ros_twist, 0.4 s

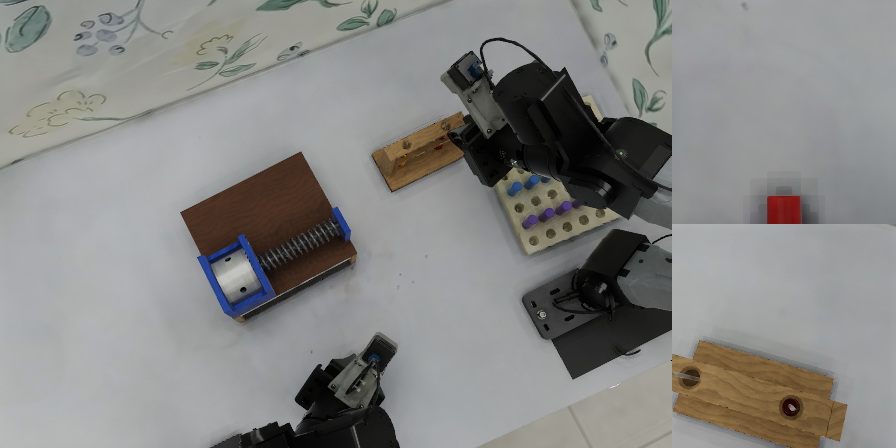R 253 -209 129, 60 20 -77, 30 -95 0, 28. L 39 34 15, 34 -58 -75, -87 -49 -1, 34. Camera 44 70 899, 21 -10 -97, -43 -90 0

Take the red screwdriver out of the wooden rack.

right_twist: {linear: {x: 0.030, y: 0.004, z: -0.030}, angular: {x: 0.00, y: 0.00, z: 0.00}}
right_gripper: {position: 0.028}
left_twist: {linear: {x: 0.001, y: -0.001, z: 0.001}, angular: {x: 0.00, y: 0.00, z: 0.00}}
left_gripper: {position: 0.033}
